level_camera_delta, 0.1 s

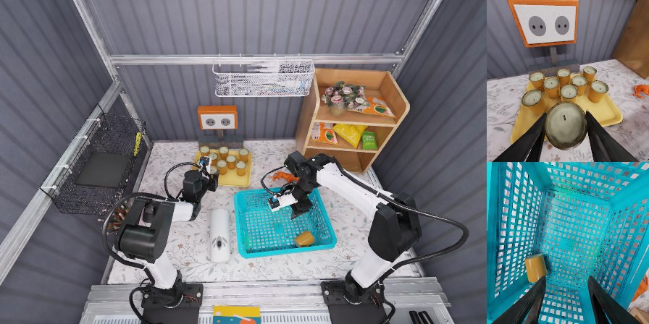R 162 742 377, -26 96 -13, -35 3 93, 59. L -144 750 566, 27 32 91, 96 -1 -28, 52. Camera 873, -1 77 63, 100 1 0

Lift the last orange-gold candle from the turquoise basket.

R525507470487483480499 L473505521514484497459
